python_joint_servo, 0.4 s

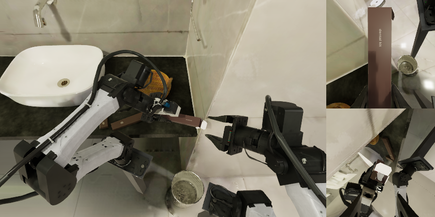R joints 26 41 46 -47 -39 101, 140 -40 237, 24 82 -52, -73 -20 -65, 50. L joints -6 44 42 -60 42 77, 161 101 176, 28 -70 -66, -94 -8 -32, 32. Camera -146 -15 705, 51 24 -83, 41 -91 0
right.servo_j([0.460, 0.707, 0.795, -0.825, -0.676, 1.771])
right.gripper.move(0.050)
left.servo_j([-0.102, 0.775, 0.726, -1.042, 0.735, 1.348])
left.gripper.move(0.032)

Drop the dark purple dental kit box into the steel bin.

right.servo_j([0.597, 0.506, 0.636, -0.632, -0.432, 1.381])
left.servo_j([-0.057, 0.868, 0.767, -1.102, 0.828, 1.476])
left.gripper.move(0.016)
